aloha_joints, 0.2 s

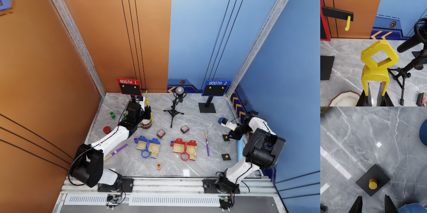R joints -30 101 69 -55 -13 -77, 300 -433 59, 17 17 -97, 73 -68 1, 30. L joints -23 83 52 7 0 -17, 414 130 206, 84 -36 -40, -27 -93 26, 19. Camera -122 41 892, 63 1 -78, 1 -100 -1
[-0.406, 1.446, 0.916, 0.114, -0.003, -0.297, 0.20, -0.524, 1.765, 1.204, -0.956, -0.232, -1.338, 0.33]

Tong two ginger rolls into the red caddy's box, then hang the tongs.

[-0.378, 1.507, 0.965, 0.122, -0.061, -0.374, 0.13, -0.524, 1.765, 1.204, -0.956, -0.232, -1.338, 0.33]
